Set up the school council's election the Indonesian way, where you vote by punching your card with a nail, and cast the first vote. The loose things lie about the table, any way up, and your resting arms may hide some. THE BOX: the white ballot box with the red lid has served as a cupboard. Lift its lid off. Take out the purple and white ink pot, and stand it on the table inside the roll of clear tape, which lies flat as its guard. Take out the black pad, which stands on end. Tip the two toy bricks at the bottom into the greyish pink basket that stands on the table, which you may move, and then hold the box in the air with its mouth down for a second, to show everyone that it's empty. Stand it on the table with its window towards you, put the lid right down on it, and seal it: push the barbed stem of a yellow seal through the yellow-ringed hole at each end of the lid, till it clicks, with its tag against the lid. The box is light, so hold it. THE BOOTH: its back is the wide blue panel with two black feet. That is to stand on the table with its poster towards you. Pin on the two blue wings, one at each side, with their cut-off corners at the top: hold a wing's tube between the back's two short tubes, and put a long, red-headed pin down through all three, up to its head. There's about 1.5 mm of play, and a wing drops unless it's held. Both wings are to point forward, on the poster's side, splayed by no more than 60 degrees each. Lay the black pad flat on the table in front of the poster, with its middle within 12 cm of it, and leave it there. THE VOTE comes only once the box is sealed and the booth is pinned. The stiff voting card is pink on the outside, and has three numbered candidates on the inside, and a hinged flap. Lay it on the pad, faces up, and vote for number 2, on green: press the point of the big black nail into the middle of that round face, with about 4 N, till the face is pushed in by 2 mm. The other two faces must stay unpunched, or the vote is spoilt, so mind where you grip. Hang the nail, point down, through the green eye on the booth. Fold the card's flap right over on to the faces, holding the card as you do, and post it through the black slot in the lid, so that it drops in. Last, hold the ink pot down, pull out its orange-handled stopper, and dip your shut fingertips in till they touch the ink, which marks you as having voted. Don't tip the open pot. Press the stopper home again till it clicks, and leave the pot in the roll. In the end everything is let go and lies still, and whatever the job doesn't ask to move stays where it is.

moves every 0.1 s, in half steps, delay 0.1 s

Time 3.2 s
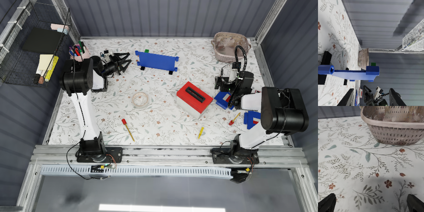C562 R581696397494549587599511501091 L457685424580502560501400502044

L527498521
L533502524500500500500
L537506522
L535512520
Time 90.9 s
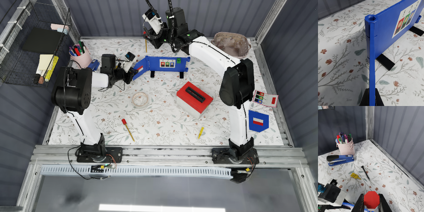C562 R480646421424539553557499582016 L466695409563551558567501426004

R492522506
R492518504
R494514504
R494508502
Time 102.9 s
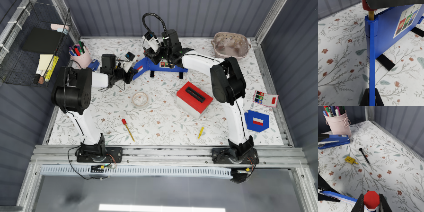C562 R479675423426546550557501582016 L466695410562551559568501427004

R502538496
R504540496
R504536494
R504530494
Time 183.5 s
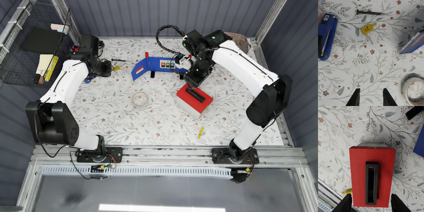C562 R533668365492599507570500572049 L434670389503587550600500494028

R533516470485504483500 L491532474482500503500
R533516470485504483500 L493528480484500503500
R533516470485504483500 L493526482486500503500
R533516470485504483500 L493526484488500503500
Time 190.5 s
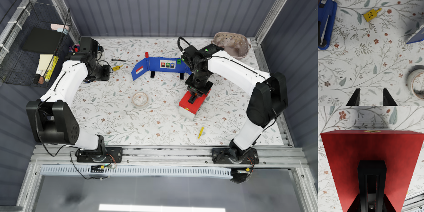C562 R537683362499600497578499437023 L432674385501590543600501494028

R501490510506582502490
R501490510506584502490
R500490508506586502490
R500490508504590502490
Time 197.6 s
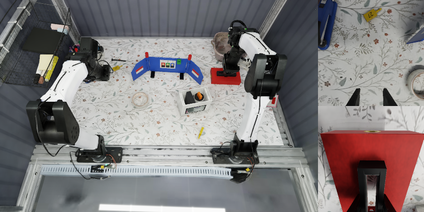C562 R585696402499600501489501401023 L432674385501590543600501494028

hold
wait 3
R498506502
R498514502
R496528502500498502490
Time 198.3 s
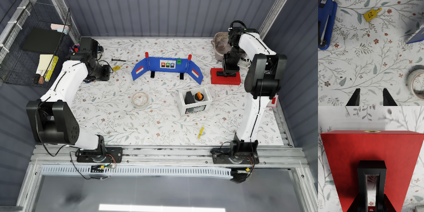C562 R585696402499600501489501401023 L432674385501590543600501494028

R494540502
R494540504
R494536506
R497528510
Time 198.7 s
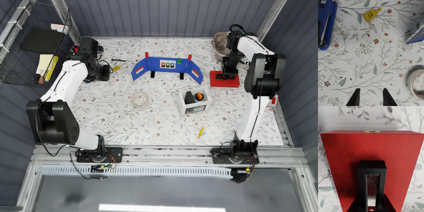C562 R585701401499600500490500401023 L432674385501590543600501494028

R496520508
R496514506
R496510502
R496508502
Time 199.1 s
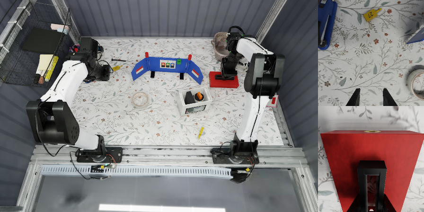C562 R585703402499600501490501401023 L432674385501590543600501494028

R496508500
R496508500500500504527
R496508500500500504527
R494506500498500504523
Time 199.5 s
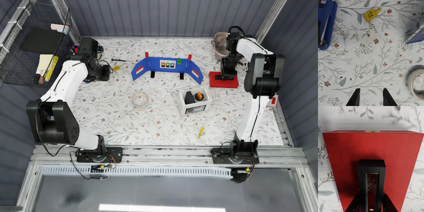C562 R585704403499600502490502401038 L432674385501590543600501494028

R494506498
R494504498
R494504496
R494494496
R496482496
R496454496
R496426498
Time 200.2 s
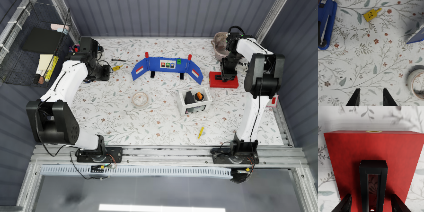C562 R585703402499600502490501400049 L432674385501590543600501494028

R496420500
R496430494
R485440481500486504500
R477436475504474504500
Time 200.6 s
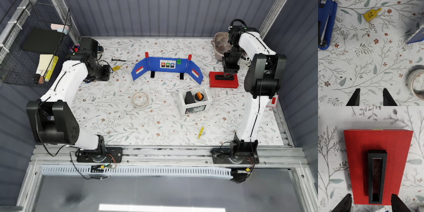C562 R585695404499600502491501400049 L432674385501590543600501494028

R452412460516434503500
R431392441526402503500
R416392426532378498500
R416402430536370498500
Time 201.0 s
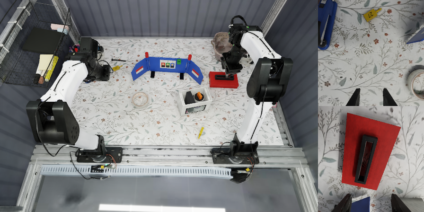C562 R580685396498600506521506402049 L432674385501590543600501494028

R423428434538368494474
R425448438540368490474
R421466440541366488486
R417470446545366488500
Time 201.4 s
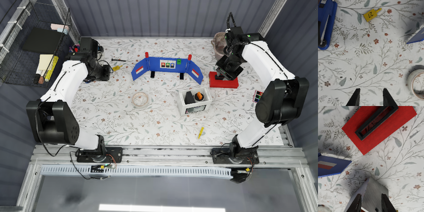C562 R568676381494598518575516436024 L432674385501590543600501494028

R415482452547368488500
R415492452549368485500
R420502454551374485500
R424504458553378485500
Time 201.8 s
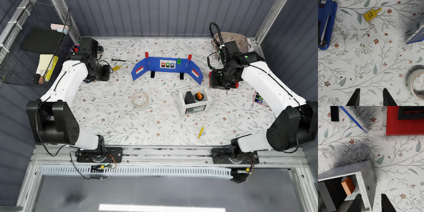C562 R557677367487595528599514498024 L432674385501590543600501494028

R437498473548402492500
R447490489542422496500
R460482506532452502500
R469480512522472505500
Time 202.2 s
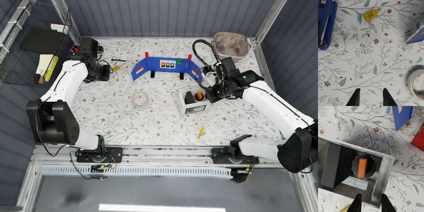C562 R551681359480591536589502545024 L432674385501590543600501494028

R475476513516484509500
R477478513512490509500
R478480509510492509500
R480480507509494510500
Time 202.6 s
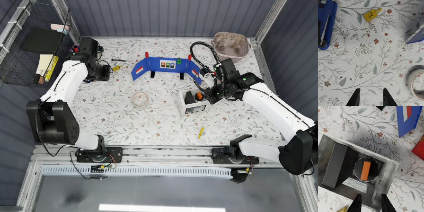C562 R550680360478590538586499552024 L432674385501590543600501494028

R480480507509494510500
R480480507509494510500
R480480507509494510500
R480480507509496512500
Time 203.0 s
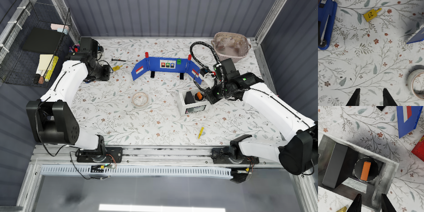C562 R550680360478590538585499552024 L432674385501590543600501494028

R480480507509496512500
R480480507509496512500
R480482507507496512500
R480482507507496512500
R480482507507496512500
R480482507507496510500
R480482507507496510500
R482482507507496510500
R484482505507496510500
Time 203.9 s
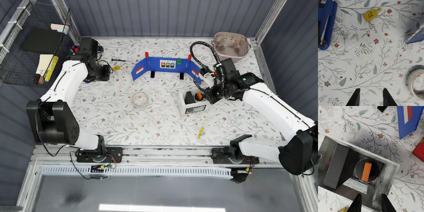C562 R549680360477589539585499553024 L432674385501590543600501494028

R484484505506496508500
R486484505506498508500
R486484507506498508500
R486484507506498508500
R486484505506498508500
R486484505506498508500
R484484505506508508500
R482484503506520508500
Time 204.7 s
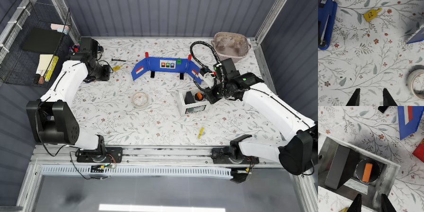C562 R549680360476589539585500553024 L432674385501590543600501494028

R480488505506532508500
R486492509506544506500
R493496512506538506500
R497500516506530506500
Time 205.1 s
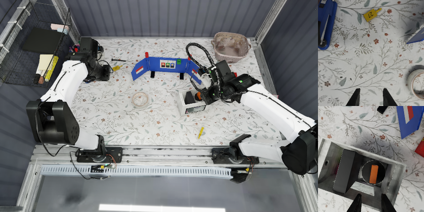C562 R546680359480589541590500544024 L432674385501590543600501494028

R499506520506520504500
R495508518504514504500
R491508518504508504500
R489508519504506504500
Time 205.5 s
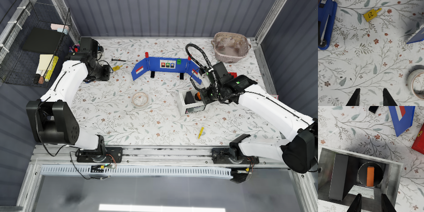C562 R546681360483589543593500536024 L432674385501591543600501494028

R489508519506504504500
R489508519506504504500
R489508519506504506500
R489508519506504506500
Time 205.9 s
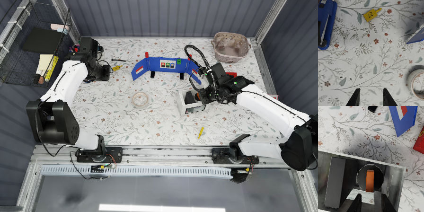C562 R546684362484589543594500535024 L432674385501591543600501494028

R489510519504504506500
R489510521504504504500
R491506518504504504500
R491506518504502506500
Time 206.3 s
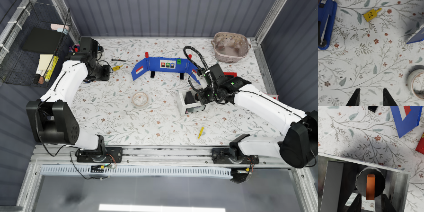C562 R545686363484589543594500535024 L432674385501591543600501494028

R493506518506504506500
R491510518504502504500
R491506516504502504500
R491504516504502504500
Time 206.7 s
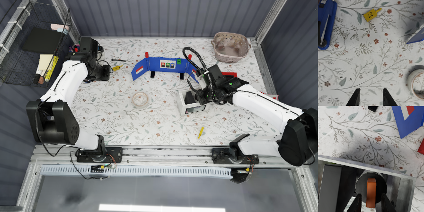C562 R544688364484589544594500535024 L432674385501591543600501494028

R491502514504502506500
R493502512504502504500
R495500510504502504500
R495498510504502504500
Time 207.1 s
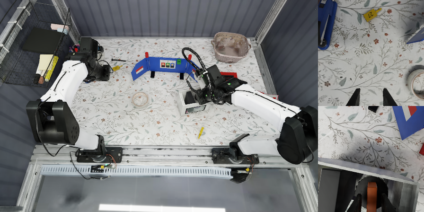C562 R544689365484588544594500535024 L432674385501591543600501494028

R495496510504502504500
R495496510
R494496508
R496496508
R496496508
R496496508
R496496508
R496496508
R496496508
R496498508
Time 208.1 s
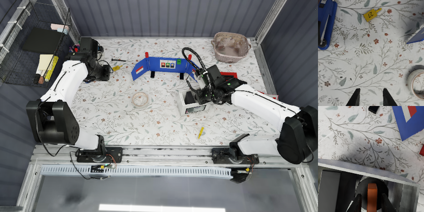C562 R543689365483588545594500535024 L432674385501591543600501494028

R496498506
hold
hold
hold
